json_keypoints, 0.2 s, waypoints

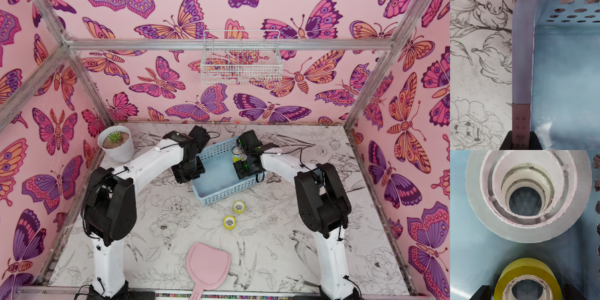R 466 -77 22, 36 16 -92, 39 -92 0, 61. L 391 135 80, 18 9 -98, 45 -89 0, 12. Camera -52 -13 815, 62 2 -79, 2 -100 -1
{"right": {"points": [422.9, -95.7, 132.3, 450.9, -39.9, 22.3, 482.0, -114.1, 21.9]}, "left": {"points": [370.0, 124.3, 197.6, 398.3, 121.1, 79.9, 383.8, 149.8, 80.0]}}

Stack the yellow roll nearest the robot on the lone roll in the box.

{"right": {"points": [421.0, -95.3, 153.9, 453.6, -37.6, 46.0, 484.7, -111.9, 45.7]}, "left": {"points": [370.1, 124.4, 197.4, 395.6, 126.6, 79.7, 386.5, 144.4, 79.8]}}
